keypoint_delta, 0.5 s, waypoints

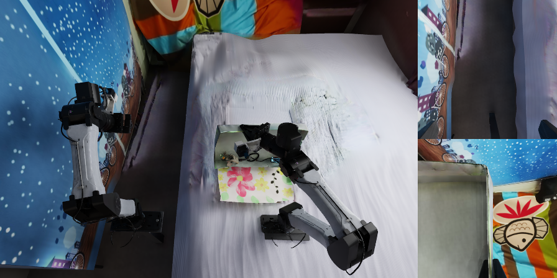R 127 678 474, -69 21 69, -1 -96 28, 5. L -337 671 479, 2 87 49, 100 0 -3, 95. Camera 981, 0 85 53, 100 0 0

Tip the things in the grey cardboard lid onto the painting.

R503514448503441517504450502
